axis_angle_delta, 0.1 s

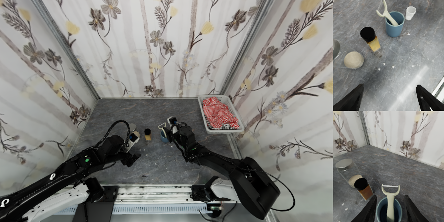R 327 -74 181, 78 56 -28, 58 -81 0, 43. L 189 117 153, 46 -47 -76, -71 -70 1, 88. Camera -58 -59 804, 63 -1 -77, -1 -100 1

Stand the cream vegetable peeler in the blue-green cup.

right position: -3.9 -2.9 -2.2; rotation: -0.59 0.81 -0.03 14.1; gripper: 4.4
left position: 0.0 0.0 0.0; gripper: 8.8
